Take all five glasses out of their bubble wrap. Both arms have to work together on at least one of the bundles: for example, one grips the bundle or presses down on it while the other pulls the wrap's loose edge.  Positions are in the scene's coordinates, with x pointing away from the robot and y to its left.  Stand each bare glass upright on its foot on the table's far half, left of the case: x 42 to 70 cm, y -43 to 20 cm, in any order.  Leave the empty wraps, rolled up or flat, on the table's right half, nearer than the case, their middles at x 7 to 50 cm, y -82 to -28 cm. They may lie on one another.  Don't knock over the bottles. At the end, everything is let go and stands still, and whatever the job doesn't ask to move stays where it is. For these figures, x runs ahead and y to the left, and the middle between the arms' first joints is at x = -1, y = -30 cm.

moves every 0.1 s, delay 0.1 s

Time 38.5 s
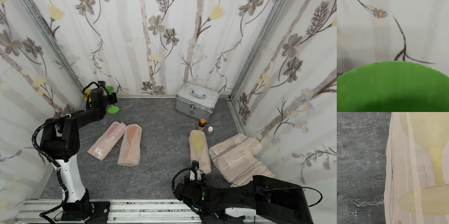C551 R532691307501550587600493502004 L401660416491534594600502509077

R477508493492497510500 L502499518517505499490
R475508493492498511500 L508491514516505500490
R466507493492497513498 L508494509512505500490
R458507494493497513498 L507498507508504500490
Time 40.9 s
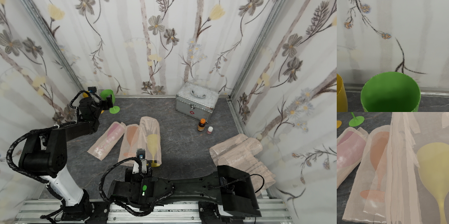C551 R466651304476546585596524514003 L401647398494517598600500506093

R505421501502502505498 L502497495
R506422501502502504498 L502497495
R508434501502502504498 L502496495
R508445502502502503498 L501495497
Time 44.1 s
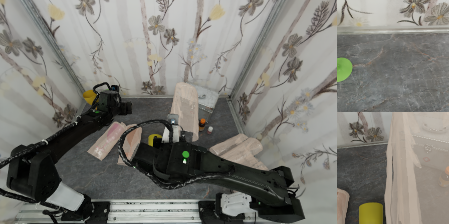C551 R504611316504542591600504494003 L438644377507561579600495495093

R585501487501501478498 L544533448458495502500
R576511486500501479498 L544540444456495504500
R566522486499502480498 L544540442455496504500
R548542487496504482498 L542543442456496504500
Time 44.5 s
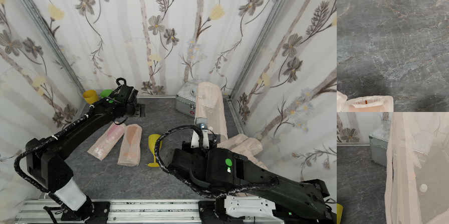C551 R525610312509540591600493493003 L456645367510580559599492494093

R533555487495505485498 L540546443457497503500
R521567487494507490498 L534554445459497504500
R514573486494508494498 L532557448460497504500
R508572488493509502498 L523551457467497504500
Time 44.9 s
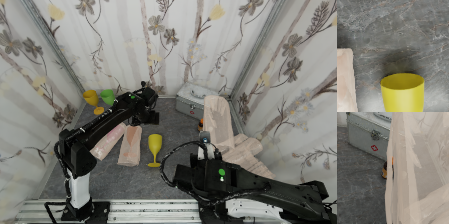C551 R536627308519541589597477490003 L475657353512597523599489496093

R504570489493509507498 L516542465473497504500
R497566492493509516498 L505526475482497504500
R491564494493508520498 L500514484488497503500
R486564496492508524498 L496508490492497504500
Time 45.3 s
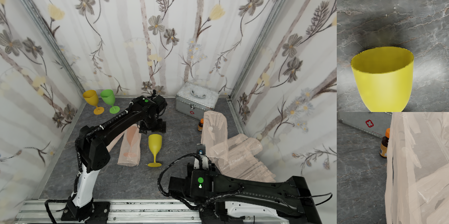C551 R536648306523546586597481484003 L482667345512599502599488498093

R484564497492508525498 L495508492493497504500
R485556498493507523498 L495509493494498505500
R487548498493506520498 L494511493494498505500
R492531498495504514498 L495510494495498505500
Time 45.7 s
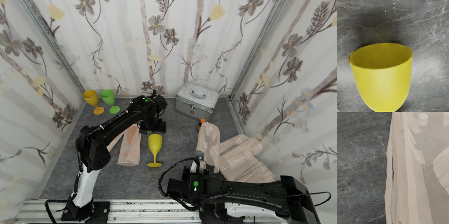C551 R531665305517554582598501479003 L482667345512599500599488499093

R497520497495503508498 L496507495496499503500
R502512497496502503498 L498502497
R506511497496501500498
R508510495496501499534
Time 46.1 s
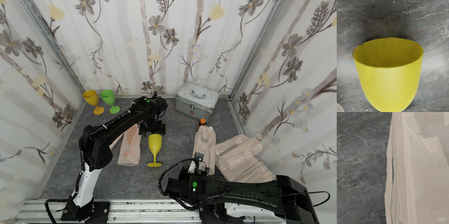C551 R528668306513557581597511477003 L481669343508600496600492501093

R509510493496501498534
R508508494496501498522
R509507495497501497500
R509507496497500496500
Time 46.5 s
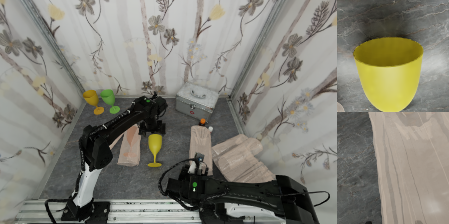C551 R528669305513558581596514475036 L480669343508600496600492501093

R509506496497500496500
R508506496497499495500
R508506496497499495500
R508506496498500496500
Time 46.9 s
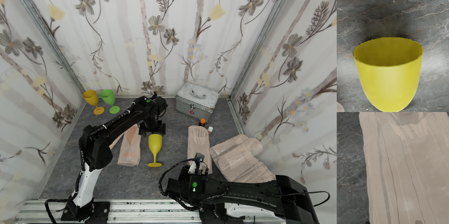C551 R528670305513558580596513475036 L481669343509600496600491501093

R506504497498500497500
R503502498
hold
hold
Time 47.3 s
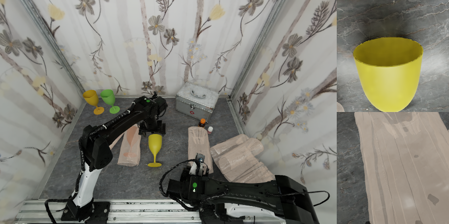C551 R530671304515559579596509475036 L481669343509600496600491501093

hold
hold
L500508500497499503500
L500516499494499506500
L499532495491499508500
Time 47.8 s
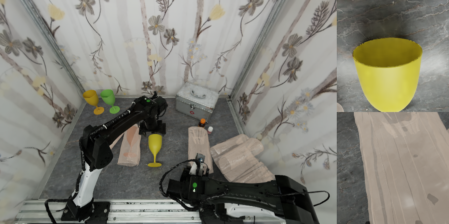C551 R530671304515559579596509475036 L481669344508600496600492501093

L496544489489499510500
L494549486491499508500
L495550487494499506500
R498496494496498500500 L497543491497498503500
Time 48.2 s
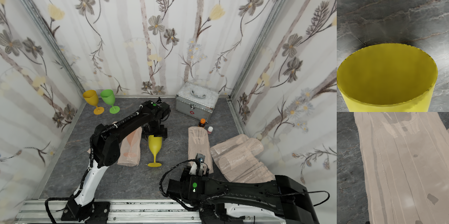C551 R530671304515559579596509475036 L481682342501599487600499502093

R496492487492496499500 L501534497
R491484477486494499500 L502521500
R488477470482493500500 L501513501
R477469479486491500500 L500507500
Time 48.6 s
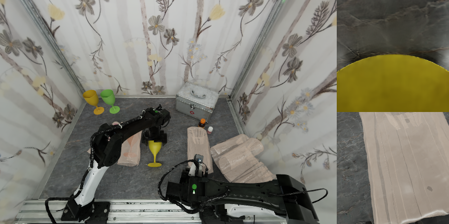C551 R528669300511566575598506479036 L481691340500599486600500502093

R471464489492489500500 L498506498
R458466501499489502528 L497506496
R446469507504488504528 L496506496
R435481509507492510515 L496505496
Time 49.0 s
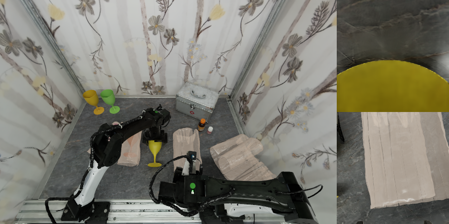C551 R517658297502571570599509488056 L481691341501599487600499503093

R425487510510495516500 L498503497
R419491511512499521500 L498502498499500501471
R415490512513501525500 L499500499499500501471
R412488513513502528500 L499500499499501501483
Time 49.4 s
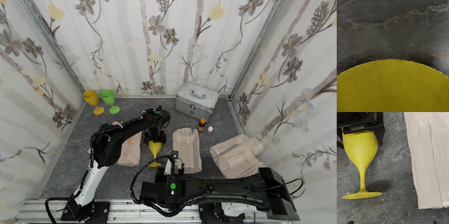C551 R500658298494568573599515494064 L481692340501599486600500503081

R411486514513503530500 L499499499499501501487
R413487514513504531500 L499489499501501500487
R414488513513504531500 L499478499504501500487
R424497511513504531500 L499456500508501500490
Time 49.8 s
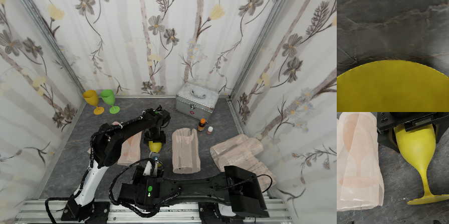C551 R472661301480557579592538496064 L481692340501599486600500503078

R432505510513504530500 L498434501512502500490
R447515509512504529500 L496413508518502499490
R457522508512504527500 L493399516523502497490
R470521507510504523500 L483400526526501497490
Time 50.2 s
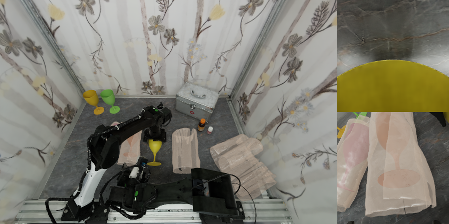C551 R454669302471545585582558498064 L482680340500600494600501501078

R476517506509504521500 L475408530527501499490
R483502505507503517500 L469417536528502500490
R489492504505502513500 L464420543530502500490
R494488503504502509500 L462420547531502500490
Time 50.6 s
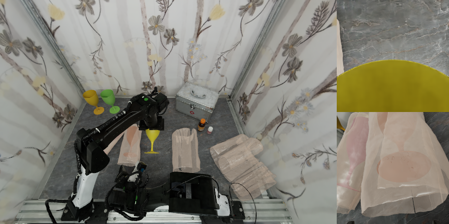C551 R449679303467536587574568500064 L479659347503599514600497500078

R496490503503502505500 L464417548532503499490
R498493502503501503500 L472424541530503499490
R498494502503501502500 L479433533526503498490
R499495502502501502500 L487449521520503499490
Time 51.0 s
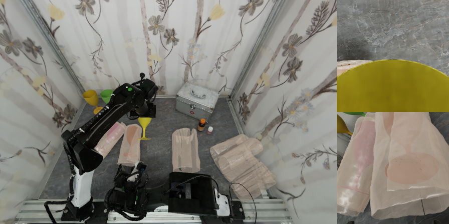C551 R447676304466532588569572500064 L469642360502593537600498498078

R500498501 L492459514515502498490
L494465510513501498490
L494466509512500497490
L494466508512500497490
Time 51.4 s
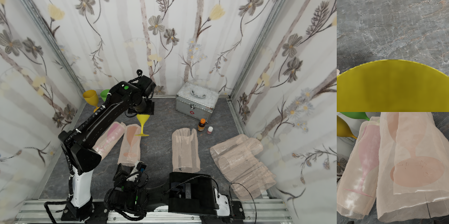C551 R447675304466530589568573501064 L468640363502591542600500496078

R500502500 L494466508511500497490
L495469507510500497490
R500502500 L496477505507500497490
L498490502504500499490
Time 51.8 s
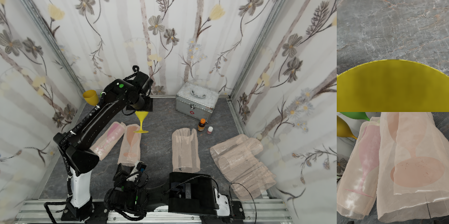C551 R447675304466530589568573501064 L466632365504587549600498495078

hold
L502506501
L502508500
L502508499
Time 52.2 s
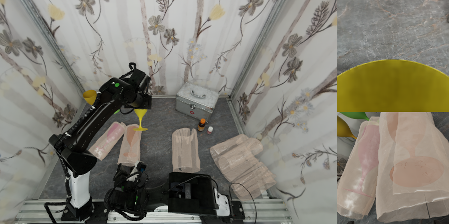C551 R447675304466530589568573501064 L466629365505585553600497495078

L502508499
L502507499
L502505500
L502503500
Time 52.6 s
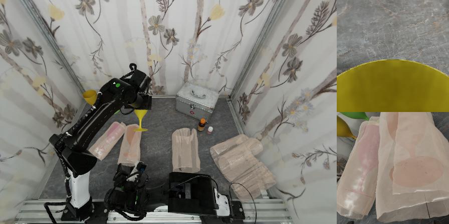C551 R447675304466530589568573501064 L466630365504585552600498495078

L501503500
L501502500
R494504505 L495503510503500500490
R488507510 L489503520508500499490
R482509517 L479502534516501499490
R477506522 L470491546525502497490
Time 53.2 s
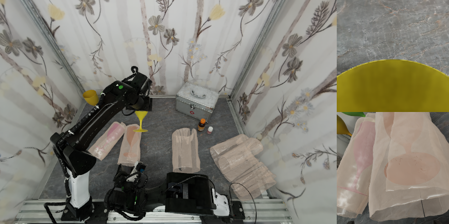C551 R446679305467531589570571501064 L465636367503586551600499495078

R478502524500499504500 L467477557533503495490
R479500523500499505500 L471468564538504494490
R480500522500498505500 L475467567540505494490
R480499522500498505500 L476468567540506495490
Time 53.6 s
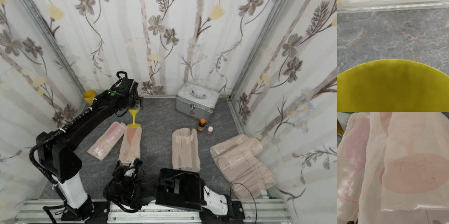C551 R442683311468532589571570500064 L451641381504574567600500495078

R481499521500498504500 L476471566539506495490
R482498520500498504500 L476471566540507495490
R486496514501498504500 L478483566538507495490
R489494508501498504500 L480503565534508496490
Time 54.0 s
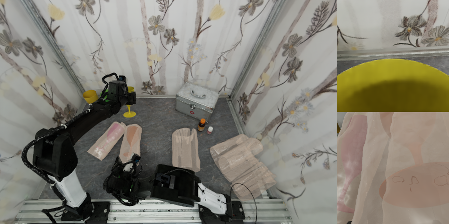C551 R439686317468532589571570500064 L440641398506550586600500494078

R491491504501499504460 L482525559528508498490
R491490503500499505460 L484535552524508498490
R491490503500499504460 L491530538521507498490
R493492503500499503475 L497522527519506498490
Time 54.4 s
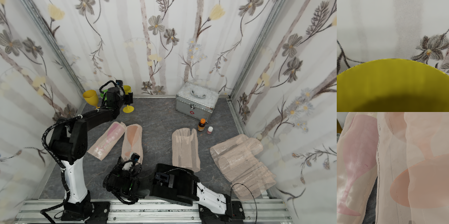C551 R437685318467532589570571501020 L430658415508534594600500492078

R492492502500499503486 L503510515516506498490
R493501499497497502494 L506503509513506499490
R494503499497497502500 L505500505510505499490
R494503499497497502500 L504502504508504499490
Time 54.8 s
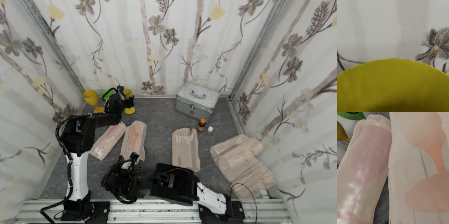C551 R437682320469528591570572502005 L429667420510525596599500490078

R503501495497497502500 L503502503506503499490
R513500492497497502496 L502502502504503500490
R532497487497497501496 L502501502503503500490
R546494481496497500496 L502501501503503500490
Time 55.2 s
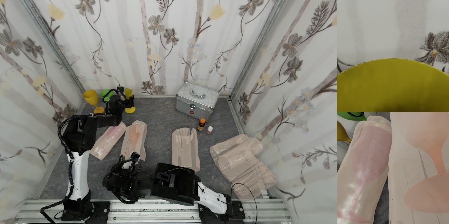C551 R439681319468528591569573502005 L430667420511522597599500489078

R546486480497497497497 L502501501503503500516
R539476483497498496497 L502502500503503500516
R525464488498498493497 L501503500502502500513
R518455492498499491497 L500505499
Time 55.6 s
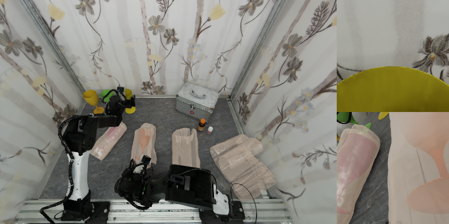C551 R454679313468533589574567502004 L430666420512519598599500488092

R510448495499499487497 L499499492
R506446496499499483497 L498492484
R503441497500499482497 L496476472
R505440498500499481497 L495450464
